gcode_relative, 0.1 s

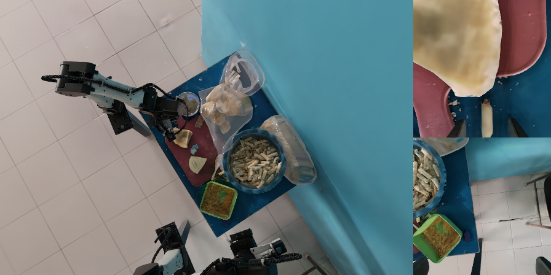R 277 -349 320, 47 2 -88, 1 -100 -1, 94. L 170 169 17, 7 -23 -97, -100 -3 -6, 38. Camera 223 -100 1366, 5 11 -99, 91 -41 0

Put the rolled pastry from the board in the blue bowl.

T2 G91 G1 X0.9 Y-0.3 Z0.1 A0.1 B-0.2 C0.1 S37.9
